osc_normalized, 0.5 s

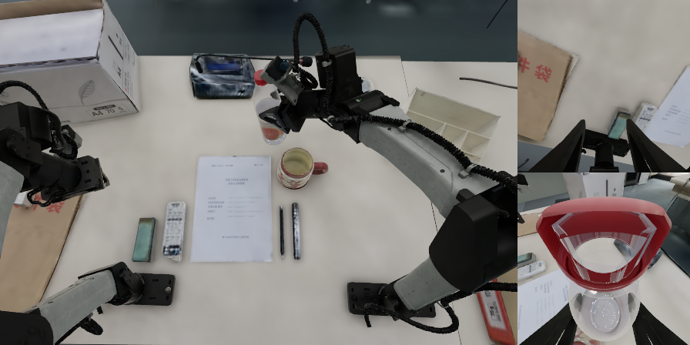R 414 -6 192, 32 77 -55, 91 -40 -3, 61. L 218 387 149, 12 4 -99, 34 -94 0, 55. Camera 54 2 728, 34 2 -94, 4 -100 0

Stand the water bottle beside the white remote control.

[-0.124, 0.430, -0.064, 0.007, -0.019, -0.010, 0.57, -0.002, 0.000, -0.002, -0.005, 0.005, -0.001, -0.18]
